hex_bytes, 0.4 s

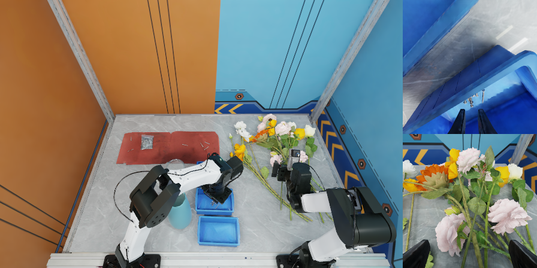R 370 817 499, 14 41 90, 99 -6 -13, 94. L 52 854 356, -1 100 -1, 77 0 -64, 16. Camera 900, 0 77 63, 100 1 0

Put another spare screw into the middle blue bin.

8008008008008008000008197E169B7F685881BD27
